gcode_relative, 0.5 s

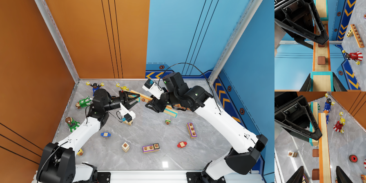R 288 -2 318, 38 61 -69, 86 -51 2, 58. L 313 59 314, 28 -96 1, 0 -1 -100, 32. Camera -122 63 883, 64 0 -77, 0 -100 0

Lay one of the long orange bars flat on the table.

T1 G91 G1 X-23.2 Y-29.0 Z31.0 A-0.8 B1.2 C0.3 S58.6
T2 G91 G1 X0.0 Y0.0 Z0.0 A0.0 B0.0 C0.0 S0.0
